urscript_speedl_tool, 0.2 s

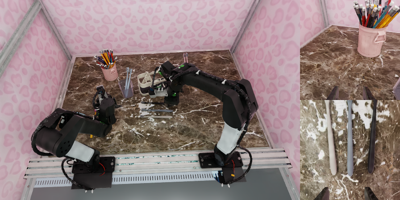R 75 742 453, -19 98 1, 6 0 100, 44. L -265 740 501, -34 23 91, 94 1 35, 30. Camera 847, -2 85 53, 100 2 0

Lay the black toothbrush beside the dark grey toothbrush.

speedl(in_tool([0.001, 0.000, -0.003, 0.00, 0.00, 0.00]), a=5) # right
rq_move(132) # right
speedl(in_tool([0.000, 0.000, 0.000, 0.00, 0.00, 0.00]), a=5) # left
rq_move(172) # left
